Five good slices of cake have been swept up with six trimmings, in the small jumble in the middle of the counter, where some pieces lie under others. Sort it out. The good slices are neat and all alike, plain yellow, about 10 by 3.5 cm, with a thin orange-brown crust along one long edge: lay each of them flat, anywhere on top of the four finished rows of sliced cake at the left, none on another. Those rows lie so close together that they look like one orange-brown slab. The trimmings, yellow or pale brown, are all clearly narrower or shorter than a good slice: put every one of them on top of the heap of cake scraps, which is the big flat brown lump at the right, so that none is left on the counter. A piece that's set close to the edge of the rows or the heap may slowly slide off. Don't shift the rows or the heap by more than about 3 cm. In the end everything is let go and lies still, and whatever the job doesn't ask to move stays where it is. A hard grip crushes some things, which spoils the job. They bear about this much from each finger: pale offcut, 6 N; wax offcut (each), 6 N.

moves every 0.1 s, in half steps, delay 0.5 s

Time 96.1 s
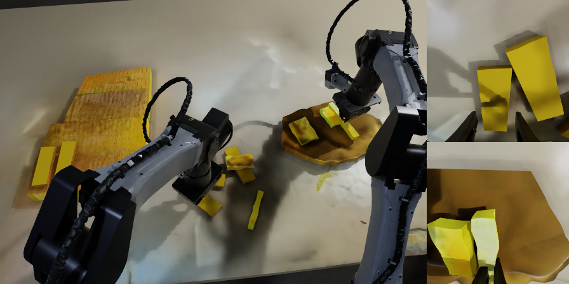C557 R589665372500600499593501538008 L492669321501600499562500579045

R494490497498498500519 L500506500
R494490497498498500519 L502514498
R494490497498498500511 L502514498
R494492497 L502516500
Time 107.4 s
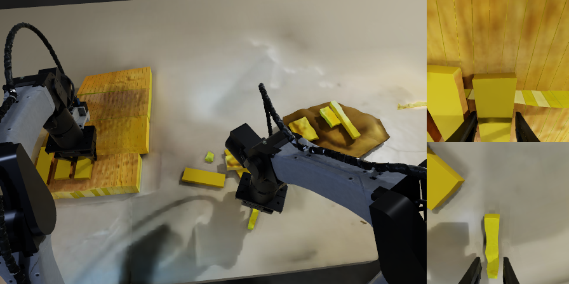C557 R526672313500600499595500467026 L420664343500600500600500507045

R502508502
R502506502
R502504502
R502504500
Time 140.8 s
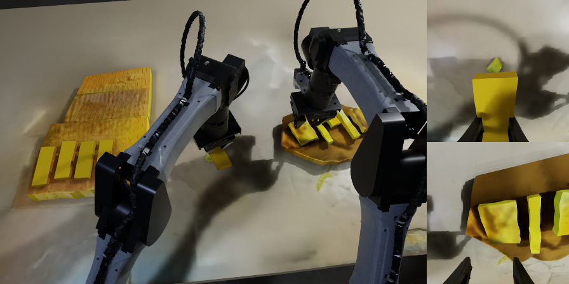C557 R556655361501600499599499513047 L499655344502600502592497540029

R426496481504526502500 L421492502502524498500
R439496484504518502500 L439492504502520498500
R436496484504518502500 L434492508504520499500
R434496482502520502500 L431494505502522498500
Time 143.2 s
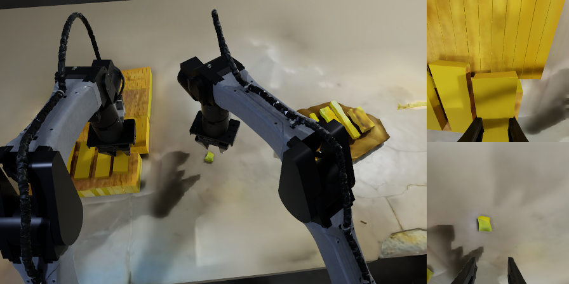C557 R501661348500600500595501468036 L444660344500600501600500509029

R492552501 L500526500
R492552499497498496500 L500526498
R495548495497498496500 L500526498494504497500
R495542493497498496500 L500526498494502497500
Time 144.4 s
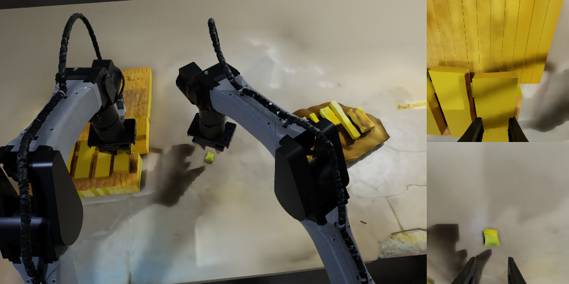C557 R499666350498600502594503467036 L444661345500600502600500508029

R497530494495496495500 L500526498494502497500
R497530494495496495500 L502526496
R497530494497498496500 L502524496
R497528494497498496500 L502524496
R497528494497498496500 L502522498
R497528494497496496500 L502522498
R497528494497496496500 L502522498
R497528494497496496500 L502522498
R497528494497498496500 L502522498
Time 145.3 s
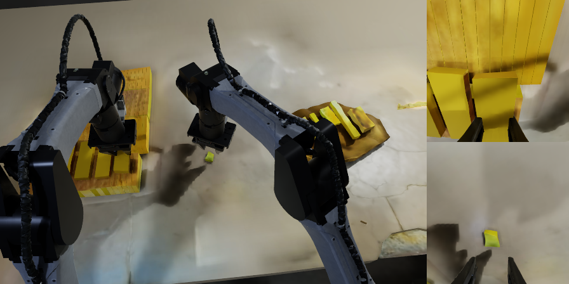C557 R499666350498600502594502467036 L444661345500600502600500508029

R497528494497498496500 L502518498
R497528494497498496500 L502510498
R499528494497498496500
R499528496497498496500
R501524496
R500518498
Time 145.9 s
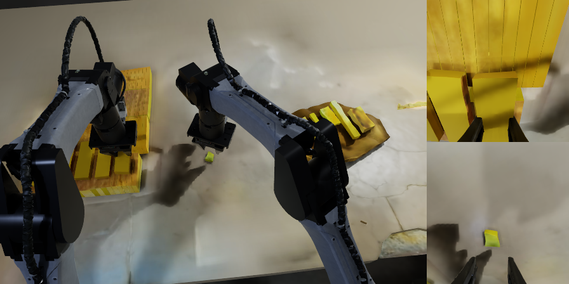C557 R499666350498600502594502467036 L444664345500600500600500508029

R500514498
R500512498
R500518500 L500500498500500500516
R501526504 L500500498500500500516
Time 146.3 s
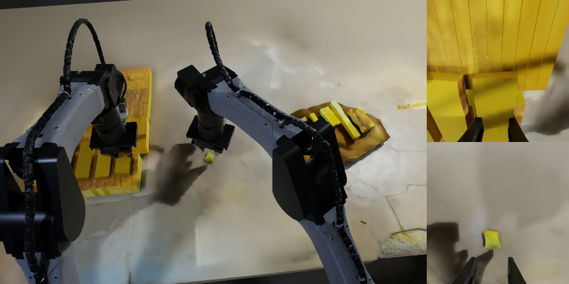C557 R498668349499600501595501467036 L444664345500600500600500507029

R501526504 L500500500502500500510
R502530502
R502530502 L498496502
R502526502 L498494502
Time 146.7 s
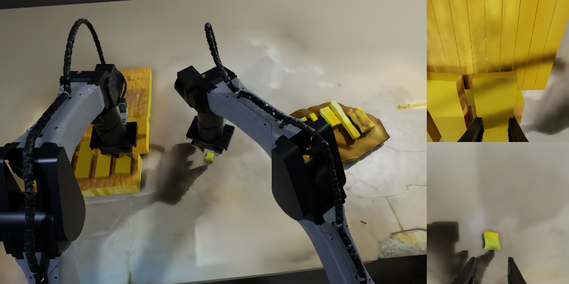C557 R498668350499600501595501467036 L444664345501600500600499507035

R504528502 L500494502
R504530501 L500494502
R504528501 L498494502
R504524501 L500494502
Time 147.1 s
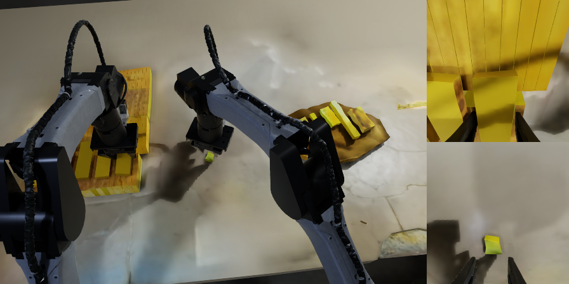C557 R498670350499600501595501467036 L444665345501600500600499507045

R504518502 L498494502
R504516501 L500494502
R504514501 L500494502
R504514501 L498494502
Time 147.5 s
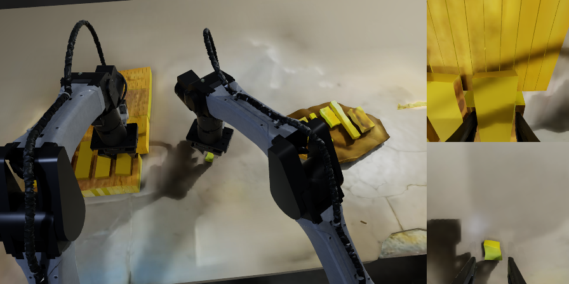C557 R498673350499600501595501467036 L444665345501600500600499507045

R504514501 L498494502
R504514501 L500494502
R504514501 L500494502
R504514501 L498494502
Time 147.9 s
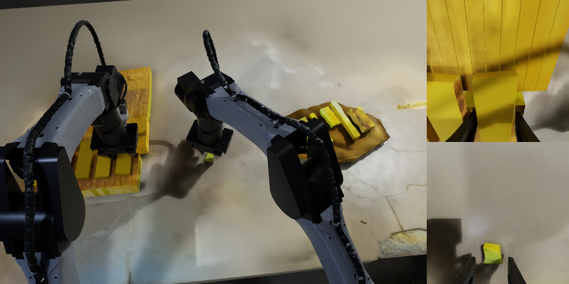C557 R498673350499600501595501467036 L444665345501600500600499507045

R504514501 L498494502
R504514501 L498494502
R504514501 L500494502
R504514501 L500494502
R504508501 L498494502
R504504501 L500494502
R504502501 L500494502
L500494502
L498494502
L500494500
L500494500
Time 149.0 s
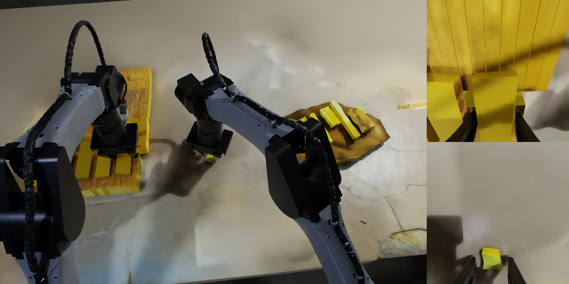C557 R498675350500600500595501467036 L444665345501600500600499507045

L498492502
L498492502
L500492500
L500492500
L498492500
L498492500
R500498500500502500484 L500478502
R500498500500502500484 L500462500
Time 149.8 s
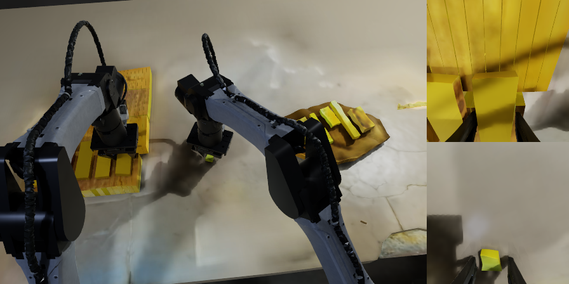C557 R498675350500600500595500468036 L444665345501600500600499507045

R500498500500502500491 L498438500
L498414498506500501500
R500486500 L498400484512500500500
R500474500 L499396462516500500500
R500472500 L499404458516500500500
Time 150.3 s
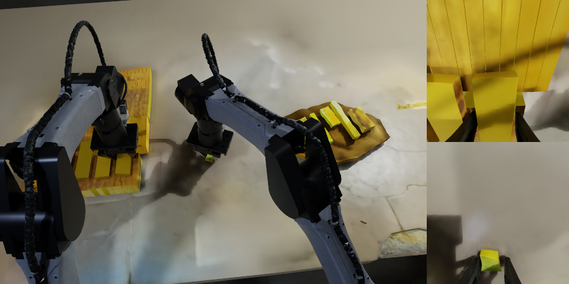C557 R498675350500600501595500468025 L444665345501600500600499507045

R498448502 L499416443518500500500
R500432502 L500434434520500501500
R500438500 L499456443514500500500
R523438497498496500500 L499458462516500500500
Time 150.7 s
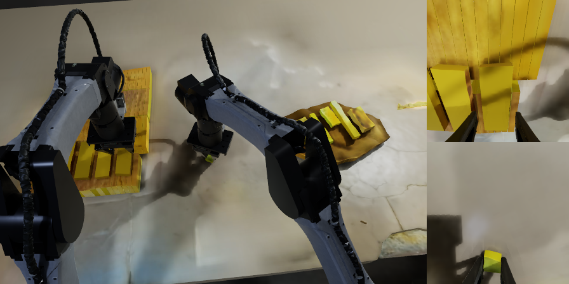C557 R498675350500600500595500468021 L444658344501600501600499507045

R544440489495492495500 L499462476518500500500
R547436492494490497500 L500474472514500500500
R562428502500486500500 L499474476512500502500
R574426505504482502500 L500472486514500502500
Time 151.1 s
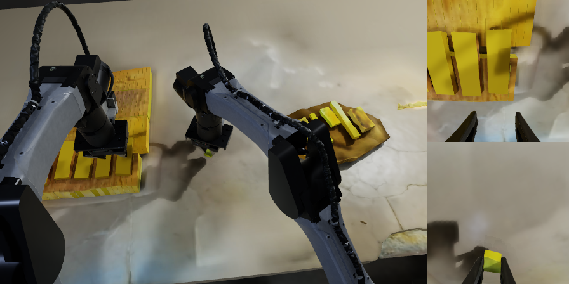C557 R497666352499600503595502468021 L444646332501600507600499507045

R586428503504478502500 L499474490512500502500
R566438500506480503500 L499478492510500501500
R564452502506478503500 L498478498510500501500
R568464503504474502500 L500480502508500501500
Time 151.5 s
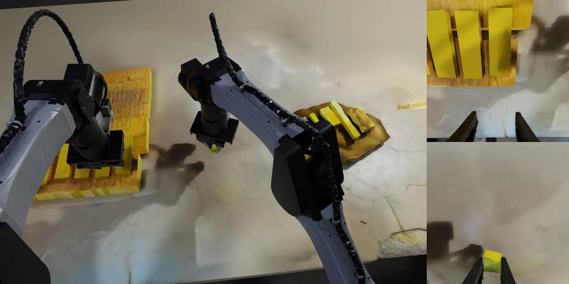C557 R502664351502600498595498470021 L444644327501599511600498507045

R578468506503470504500 L500480502508500501500
R561466510507476505500 L499480504508500501500
R563464514509476507500 L499480504508500501500
R565464512511472507500 L500480502508500501500
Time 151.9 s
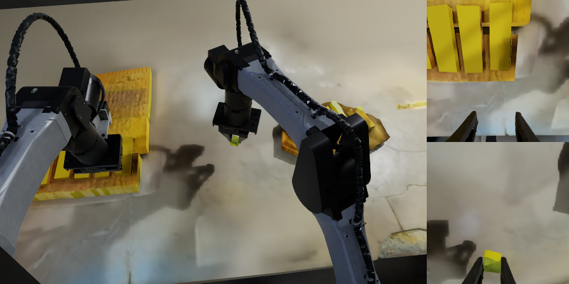C557 R515658352502600498597498476021 L444643325501599513600498507045

R573466511509468507500 L500480502508500501500
R557468511509474505500 L498480502508500501500
R561468516511474505500 L500482502508500501500
R563470512509470505500 L500480502508500501500
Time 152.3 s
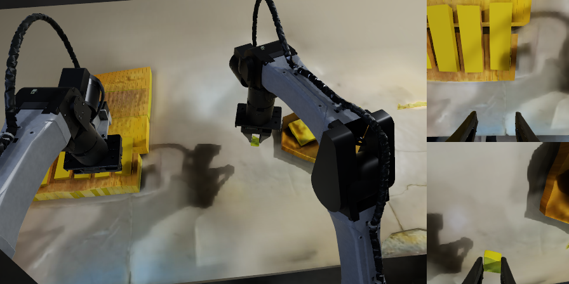C557 R529658352503600496599496487021 L444643325501599514600498507045

R573470509509466505500 L500480502508500501500
R557468511509474505500 L500480502508500501500
R561468512509474505500 L500480502508500501500
R563470512509472505500 L500480502508500501500
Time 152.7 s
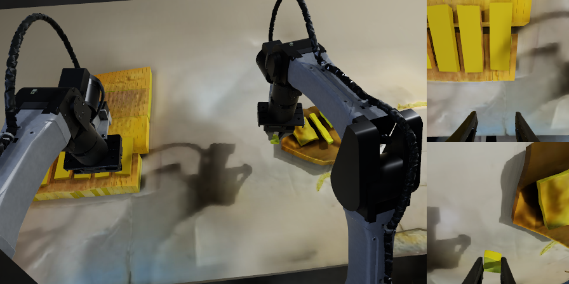C557 R541657354503600496600497497021 L444643325501599514600498507045

R573472511510468503500 L498480502508500501500
R560470508510474503500 L500480502508500501500
R563472510510474503500 L498482502508500501500
R565472510510474503500 L500486502
